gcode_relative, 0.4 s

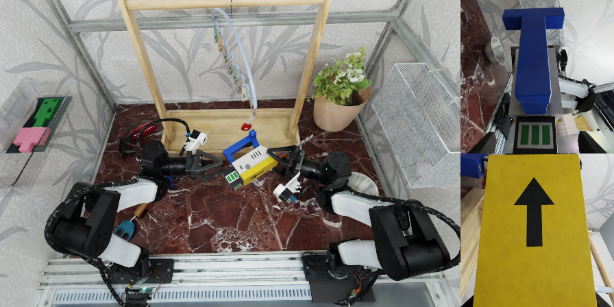R 270 -106 232, 35 93 7, -21 1 98, 73. L 248 49 224, -3 -100 1, -24 1 97, 70. Camera -145 2 867, 56 1 -83, -2 -100 -3

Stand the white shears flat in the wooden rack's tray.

T1 G91 G1 X-0.5 Y-0.1 Z-0.5 A0.0 B0.1 C0.0 S31.1
T2 G91 G1 X26.4 Y-6.3 Z5.9 A0.0 B0.6 C0.6 S70.4
